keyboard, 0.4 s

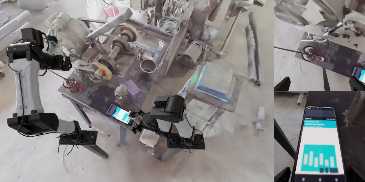R -46 893 320, -79 46 40, 43 -4 90, 94. L -382 567 486, 1 86 50, 100 2 -5, 95. Camera 892, -1 86 51, 100 1 0

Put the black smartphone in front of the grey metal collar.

R> d22 r22 s8
